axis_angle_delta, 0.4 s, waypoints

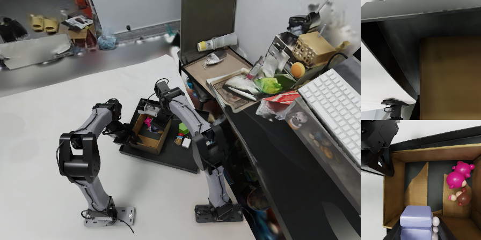R 362 41 134, -5 45 -89, 92 -32 -21, 41. L 309 139 75, -15 -46 -87, 93 -37 3, 3. Camera -85 -50 945, 51 -3 -86, -3 -100 2

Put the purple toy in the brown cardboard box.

right position: 1.3 4.4 -4.8; rotation: 0.97 0.25 0.05 3.4; gripper: 0.0
left position: 0.0 0.0 0.0; rotation: 0.28 0.91 0.29 0.1; gripper: 0.0
